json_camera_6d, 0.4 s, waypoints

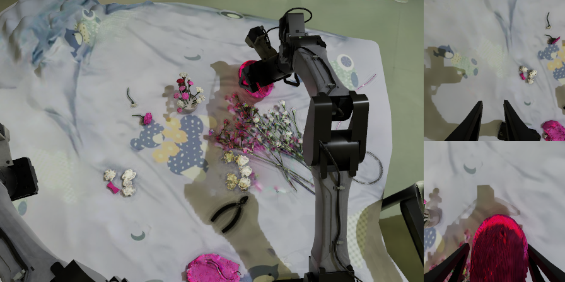R 120 -177 1018, -43 8 90, 80 -41 43, 91. L -371 81 720, -11 10 99, 95 -29 14, 36. Camera 886, 0 -43 -90
{"right": {"position": [0.120, -0.177, 1.018], "rotation": [-0.406, -0.907, -0.111, 0.805, -0.413, 0.427], "gripper": 0.091}, "left": {"position": [-0.371, 0.081, 0.720], "rotation": [-0.303, -0.951, 0.064, 0.946, -0.292, 0.138], "gripper": 0.036}}

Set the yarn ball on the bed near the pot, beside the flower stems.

{"right": {"position": [0.117, -0.166, 1.021], "rotation": [-0.408, -0.910, -0.076, 0.802, -0.397, 0.447], "gripper": 0.092}, "left": {"position": [-0.371, 0.081, 0.720], "rotation": [-0.303, -0.951, 0.063, 0.946, -0.292, 0.138], "gripper": 0.037}}
